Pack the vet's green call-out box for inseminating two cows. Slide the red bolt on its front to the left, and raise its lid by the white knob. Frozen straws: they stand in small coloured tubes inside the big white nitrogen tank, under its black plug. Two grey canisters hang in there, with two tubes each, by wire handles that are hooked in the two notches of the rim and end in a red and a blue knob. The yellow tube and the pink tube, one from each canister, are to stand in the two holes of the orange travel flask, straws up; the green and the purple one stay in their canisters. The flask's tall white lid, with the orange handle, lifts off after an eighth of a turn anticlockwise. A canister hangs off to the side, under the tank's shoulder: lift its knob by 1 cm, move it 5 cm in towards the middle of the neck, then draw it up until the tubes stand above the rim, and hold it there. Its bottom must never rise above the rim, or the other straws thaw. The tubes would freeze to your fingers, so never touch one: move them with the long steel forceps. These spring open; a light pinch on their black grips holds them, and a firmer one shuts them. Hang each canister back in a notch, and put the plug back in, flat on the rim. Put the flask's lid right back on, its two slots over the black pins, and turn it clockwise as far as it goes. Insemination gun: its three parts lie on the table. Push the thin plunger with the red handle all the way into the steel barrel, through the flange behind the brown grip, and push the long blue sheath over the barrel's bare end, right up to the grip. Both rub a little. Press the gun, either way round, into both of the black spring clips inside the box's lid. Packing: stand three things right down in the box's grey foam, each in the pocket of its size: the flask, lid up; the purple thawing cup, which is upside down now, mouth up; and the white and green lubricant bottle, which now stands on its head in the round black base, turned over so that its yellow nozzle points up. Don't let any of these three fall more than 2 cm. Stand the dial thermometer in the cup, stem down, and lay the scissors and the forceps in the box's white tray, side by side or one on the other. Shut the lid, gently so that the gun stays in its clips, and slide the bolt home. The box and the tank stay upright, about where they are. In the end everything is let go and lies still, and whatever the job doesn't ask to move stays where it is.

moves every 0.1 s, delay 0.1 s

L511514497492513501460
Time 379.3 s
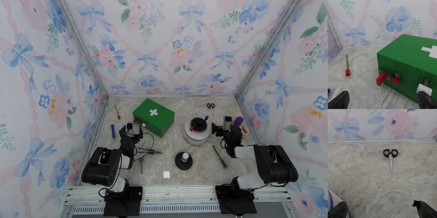C552 R597701375496535594600503504092 L451695366497516599600505502083

L521528493484525501460
L514529491480534501460
L507523490479539501480
L496513493481540500489
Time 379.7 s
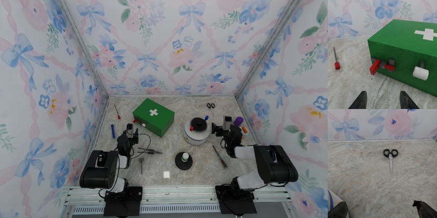C552 R597701375496535594600503504092 L449702364515531594598504483035

L495509493481541500500
L491505499484536500500
L488501505487530500500
L496507513491522499500
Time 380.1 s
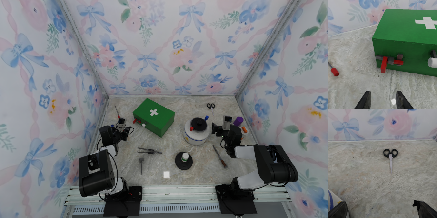C552 R597701375496535594600503504092 L439700370538543582590504457034

L503510519495515499500
L514516513496511498500
L520516508497509497500
L517507504499507497500
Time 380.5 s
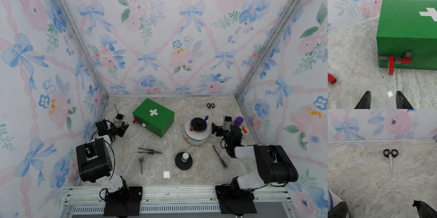C552 R597701375496535594600503504092 L440706374546549574585499447034

L510500503501505498500
L505495504502503499500
L504494504503503499500
L503494504503503499500
L503494504503503499500
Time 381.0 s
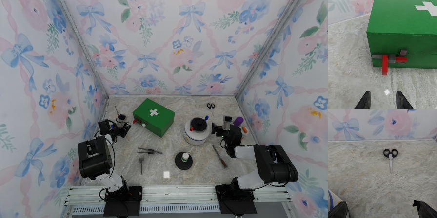C552 R597701375496535594600503504092 L441706374548549573584498446034

L503494504502503499500
L502496502
L502498501
L502501499
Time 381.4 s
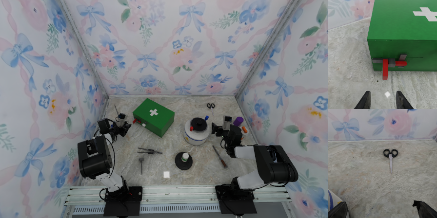C552 R597701375496535594600503504092 L442705376549547573583499444034

L501502499
L500502499
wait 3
L500501506501498500500
L500501513503497501500
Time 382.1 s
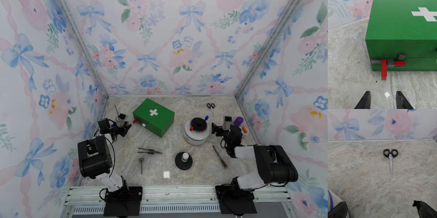C552 R597701375496535594600503504092 L442705375550547573583499444034

L506507520503497501500
L510512526503497501500
L511515525502497501500
L510515522501497501500
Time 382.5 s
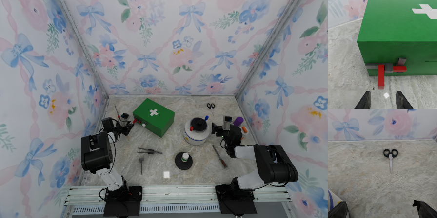C552 R597701375496535594600503504092 L447710380552547571581498442034

L504509517501496501500
L500503514502496502500
L496499510502496502500
L495497507502496502500
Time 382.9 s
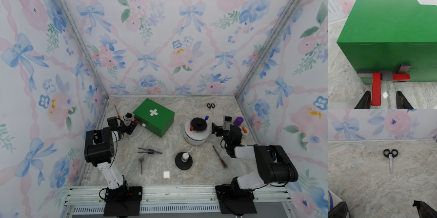C552 R597701375496535594600503504092 L450714383552548571581498441034

L495498506502496501500
L495498505501497501500
L495499504501497501500
L495499504501497501500
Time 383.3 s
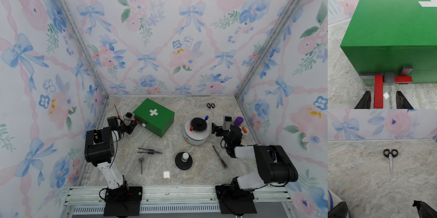C552 R597701375496535594600503504092 L450713384552547571581499442034

L496500503
L497500502
L498500501
hold
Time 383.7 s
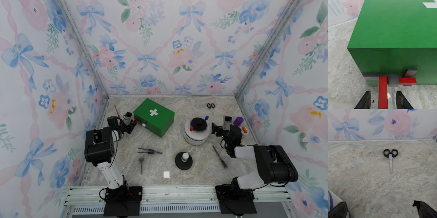C552 R597701375496535594600503504092 L449713385550547573583500444034

hold
hold
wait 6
L500501499500500500473
L500500500500500500473
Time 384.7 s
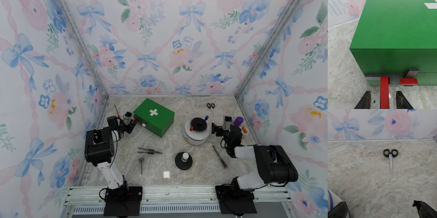C552 R597701375496535594600503504092 L449713385549547573583500444015

L500500499500500500487
L500501499
L499501500
L498502500499501500500
L494502503
L492502505
L489502508
